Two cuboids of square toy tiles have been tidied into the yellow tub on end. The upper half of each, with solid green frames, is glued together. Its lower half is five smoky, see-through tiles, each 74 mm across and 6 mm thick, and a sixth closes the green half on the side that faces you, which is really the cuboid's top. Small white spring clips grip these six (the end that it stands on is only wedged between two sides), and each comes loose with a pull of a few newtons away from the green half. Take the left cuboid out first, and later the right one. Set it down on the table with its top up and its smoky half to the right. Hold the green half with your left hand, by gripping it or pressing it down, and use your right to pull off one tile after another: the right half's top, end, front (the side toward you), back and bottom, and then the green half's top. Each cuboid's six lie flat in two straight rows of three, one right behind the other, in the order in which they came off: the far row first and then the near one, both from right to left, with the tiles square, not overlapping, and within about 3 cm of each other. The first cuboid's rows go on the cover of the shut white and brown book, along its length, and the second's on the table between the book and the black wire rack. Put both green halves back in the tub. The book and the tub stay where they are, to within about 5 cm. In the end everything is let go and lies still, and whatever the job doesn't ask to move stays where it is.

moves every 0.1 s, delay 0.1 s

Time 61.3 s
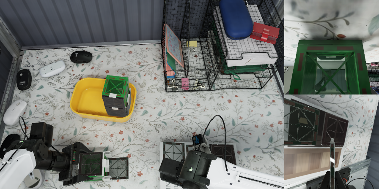C561 R557691288554580525579441517006 L457705295569571509492496600077

R528497489508510493494 L495504499500500504490
R523496490507507495494 L495504499500500504490
R521495491505504495494 L495504499500500504490
R519494492504503496494 L495504499500500504490
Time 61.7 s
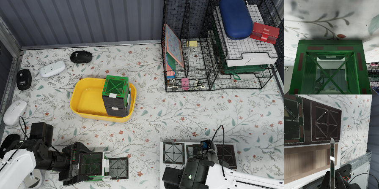C561 R561693285559577524578438506006 L457705295569571509492496600077

R519495492503502495494 L495504499500500504490
R519497492501502495494 L495504499500500504490
R519498492500501495494 L495504499500500504490
R519499492500501495494 L495504499500500504490
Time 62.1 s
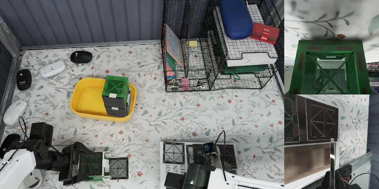C561 R563694284560576526578437503006 L457705295569571509492496600077

R516499493500501496494 L495504499500500504490
R513498493499501497494 L495504499500500504490
R511498494499502497494 L495504499500500504490
R511498494499502497494 L495504499500500504490
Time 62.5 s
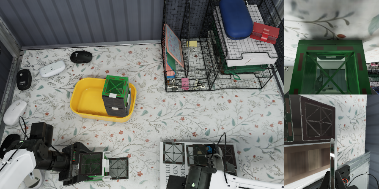C561 R565694283561574527577436503006 L457705295569571509492496600077

R511498494499502497494 L495504499500500504490
R510498494498501497494 L495504499500500504490
R509497495498501498494 L495504499500500504490
R507497496 L495504499500500504490
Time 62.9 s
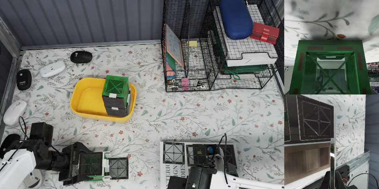C561 R566694283562574527576435502006 L457705295569571509492496600077

R505497498 L495504499500500504490
R503495503 L495504499500500504490
R502494504502498498494 L495504499500500504490
R501495505503498498494 L495504499500500504490
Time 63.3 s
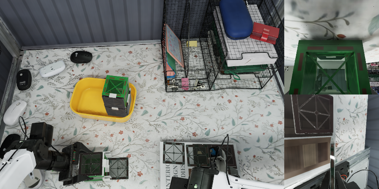C561 R568695280562575522577436503006 L457705295569571509492496600077

R500495505503498499494 L495504499500500504490
R499496505503498499494 L495504499500500504490
R498497504 L495504499500500504490
R498498503 L495504499500500504490
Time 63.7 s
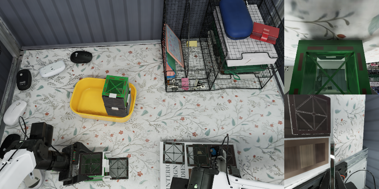C561 R568694281563574523575434503006 L457705295569571509492496600077

R497499502 L495504499500500504490
R498499501 L495504499500500504490
R498500501 L495504499500500504490
L495504499500500504490
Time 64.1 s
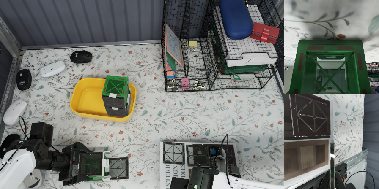C561 R568694281563573525575434503006 L457705295569571509492496600077

L495504499500500504490
L495504499500500504490
R500501500500501500540 L495504499500500504490
R500501500500501500540 L495504499500500504490
R500501500499501500540 L495504499500500504490
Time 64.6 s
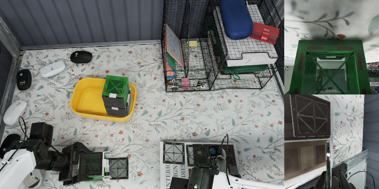C561 R568694282563573525575434503031 L457705295569571509492496600077

R500501500499500500524 L495504499500500504490
R499501500499500500517 L495504499500500504490
R499501499499500500506 L495504499500500504490
L495504499500500504490
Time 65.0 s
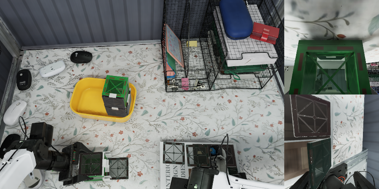C561 R568694282563573525575434503067 L457705295569571509492496600077

L495504499500500504490
L495504499500500504490
R490499500 L495504499500500504490
R481497501 L495504499500500504490
R474495505 L495504499500500504490
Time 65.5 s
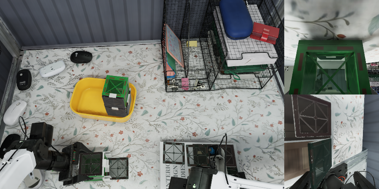C561 R566693282563573525575434503067 L457705295569571509492496600077

R473494507 L495504499500500504490
R473490514499499500500 L495504499500500504490
R474486520499496499500 L495504499500500504490
R469490518499490503522 L495504499500500504490
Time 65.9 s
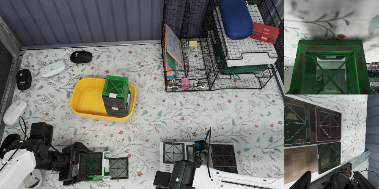C561 R556691286562575525576436503067 L457705295569571509492496600077

R465496514500484506522 L495504499500500504490
R472501509501485506512 L495504499500500504490
R468503507501481509500 L495504499500500504490
R464503508501479511500 L495504499500500504490
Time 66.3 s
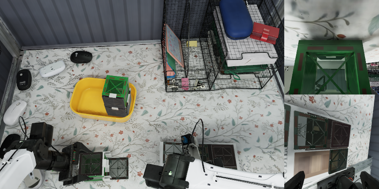C561 R547689290555578531579440513089 L457705295569571509492496600077

R461503507500475514500 L495504499500500504490
R459503506499474516500 L495504499500500504490
R460503505499474516500 L495504499500500504490
R461507503498474514500 L495504499500500504490
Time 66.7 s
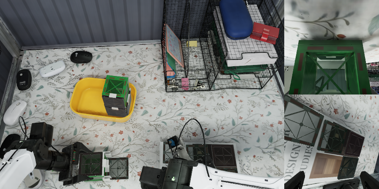C561 R537690291538584539580449531089 L457705295569571509492496600077

R461510502497474513500 L495504499500500504490
R459510501496474514500 L495504499500500504490
R456508501496474515500 L495504499500500504490
R455507501496474516500 L495504499500500504490
